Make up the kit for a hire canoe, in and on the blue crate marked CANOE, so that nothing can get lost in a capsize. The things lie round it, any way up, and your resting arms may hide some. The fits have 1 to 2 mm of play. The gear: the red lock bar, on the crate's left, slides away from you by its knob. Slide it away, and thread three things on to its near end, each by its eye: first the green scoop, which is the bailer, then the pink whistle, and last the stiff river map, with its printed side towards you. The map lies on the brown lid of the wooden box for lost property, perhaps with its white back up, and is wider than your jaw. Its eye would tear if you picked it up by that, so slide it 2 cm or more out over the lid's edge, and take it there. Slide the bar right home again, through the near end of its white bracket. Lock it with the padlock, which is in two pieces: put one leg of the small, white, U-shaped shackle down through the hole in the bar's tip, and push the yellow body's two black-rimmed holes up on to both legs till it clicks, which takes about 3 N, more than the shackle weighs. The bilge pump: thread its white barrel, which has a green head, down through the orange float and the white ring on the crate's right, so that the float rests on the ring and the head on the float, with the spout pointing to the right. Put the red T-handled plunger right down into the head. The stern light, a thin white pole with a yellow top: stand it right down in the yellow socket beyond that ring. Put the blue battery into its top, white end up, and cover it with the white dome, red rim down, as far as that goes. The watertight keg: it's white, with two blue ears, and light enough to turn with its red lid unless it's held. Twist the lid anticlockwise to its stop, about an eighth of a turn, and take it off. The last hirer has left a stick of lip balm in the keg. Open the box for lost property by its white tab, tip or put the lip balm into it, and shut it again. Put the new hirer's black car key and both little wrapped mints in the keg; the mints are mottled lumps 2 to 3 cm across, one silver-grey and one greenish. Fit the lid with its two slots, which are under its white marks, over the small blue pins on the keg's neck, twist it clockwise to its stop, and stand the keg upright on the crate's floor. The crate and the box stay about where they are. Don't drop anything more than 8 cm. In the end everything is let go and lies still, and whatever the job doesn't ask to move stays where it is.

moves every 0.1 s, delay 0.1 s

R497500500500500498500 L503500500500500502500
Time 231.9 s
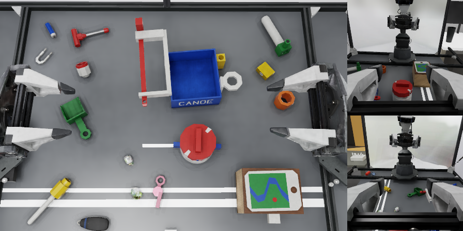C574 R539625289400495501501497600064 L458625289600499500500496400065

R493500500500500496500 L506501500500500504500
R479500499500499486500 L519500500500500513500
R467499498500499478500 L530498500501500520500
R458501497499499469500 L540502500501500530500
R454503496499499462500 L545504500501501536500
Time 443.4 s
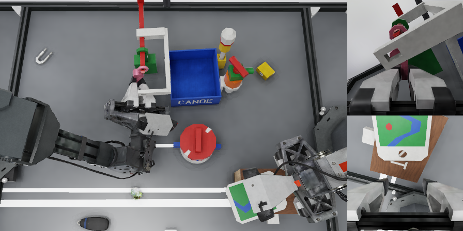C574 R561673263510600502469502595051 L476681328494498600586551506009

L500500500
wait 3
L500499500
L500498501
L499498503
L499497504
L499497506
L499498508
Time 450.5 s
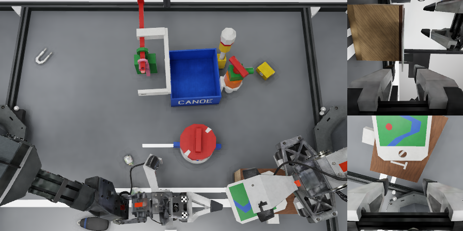C574 R561673263510600502469502595051 L526684251600502503502400502027

L505505504
L504504504
L503504503
L503504502
L503504502
L502505503
L502505503
L502505503
L502505502
L502505503
L502505503
L502505502
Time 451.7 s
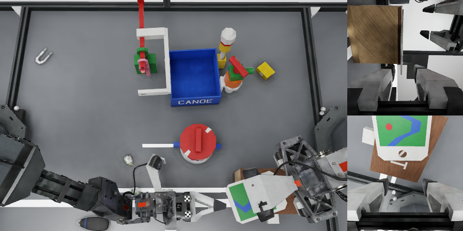C574 R561673263510600502469502595051 L527684251600501504501400502027

L502503501
L502500501
hold
hold
hold
L501501501
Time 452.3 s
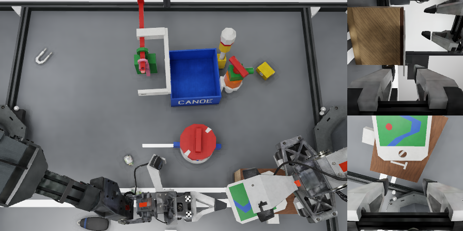C574 R561673263510600502469502595051 L528685252600501504501400501027

L503501501
L506500501
L508500501
L507500501
L507500500
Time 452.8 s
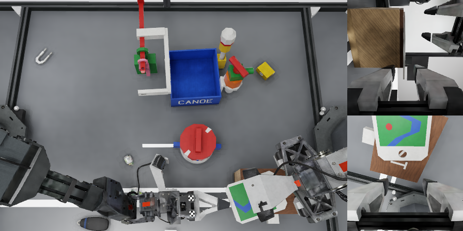C574 R561673263510600502469502595051 L530685252600500505500400501027

L508500499
L508500500
L508500500
L508500500
L508500500
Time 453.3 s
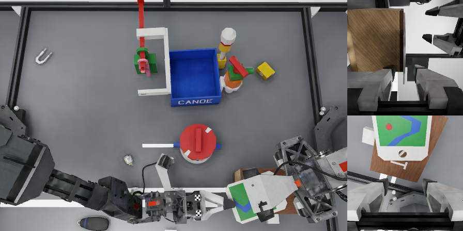C574 R561673263510600502469502595051 L533685252600501505500400501027

L506500500
L505500500
L503500500
hold
hold
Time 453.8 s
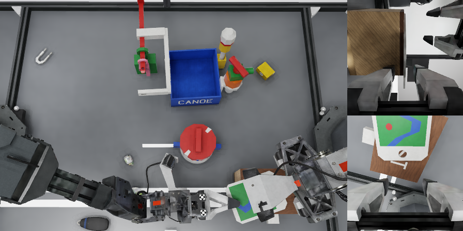C574 R561673263510600502469502595051 L535685253600501505501400501027

hold
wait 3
L500499500500499500473
L500499500500499500473
L500500500500499500486
hold
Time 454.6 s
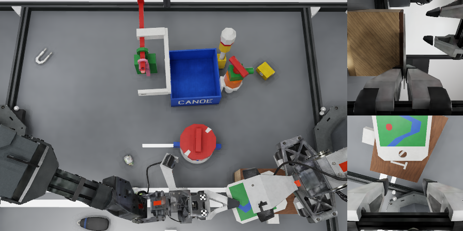C574 R561673263510600502469502595051 L535685253600501505501400500003

hold
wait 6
R499498499
R496496498499499501500
R487485494498498505500
R480476490497497508500
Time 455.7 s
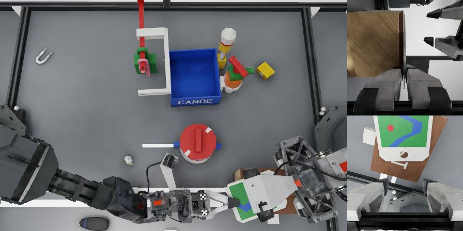C574 R561672263509600501468502595051 L536685253600501506501400501003

R472464485496495512500 L499498499
R467455482495493515500 L499496499
R467449481495493516500 L496487498
R468446481495493517500 L493476498
R474451484496494515500 L492458498
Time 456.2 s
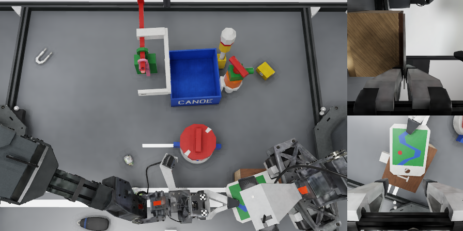C574 R548655256491599495461501592051 L535684253600502506502400500003

R479456486496495513500 L492443499
R486470491497497509500 L494435511502500496498
R491481495498498506500 L495435522505499495498
R496490497499498503500 L494441540510498494498
R498493498 L493447557513497493498
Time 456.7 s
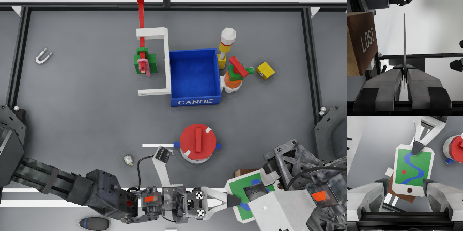C574 R541642252478597490457499590051 L532664255600499506499400495003

R498496499 L489452568516496493498
R499497499 L485455569518496493498
R499497499 L478456566520496492498
R499497499 L474458563521496493498
R499497499 L468461560522496494498
